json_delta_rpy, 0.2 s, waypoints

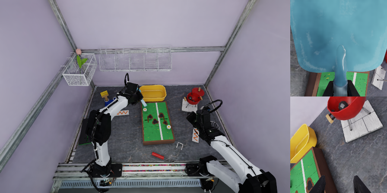R 309 -261 149, 82 2 -58, -39 -72 -57, 37. L 476 93 146, 59 -35 -73, 25 -78 58, 19. Camera -118 54 877, 64 0 -77, -1 -100 -1

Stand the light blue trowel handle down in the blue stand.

{"right": {"position": {"x": -12.5, "y": -24.3, "z": -12.4}, "rotation": {"roll": -2.9, "pitch": 7.7, "yaw": 3.6}, "grip": 0.39}, "left": {"position": {"x": 14.9, "y": 14.3, "z": 36.4}, "rotation": {"roll": 2.7, "pitch": -11.1, "yaw": 0.1}, "grip": 0.00}}
